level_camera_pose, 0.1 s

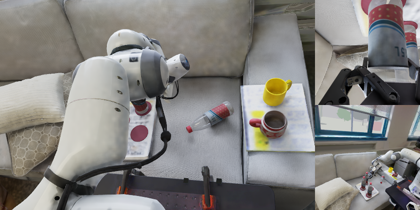R -370 939 675, -81 58 8, -15 -7 -99, 66. Camera 1069, -22 82 53, 97 26 0
R408735419419558508485493401066

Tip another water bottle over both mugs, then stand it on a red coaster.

R408735419419558508485493401084
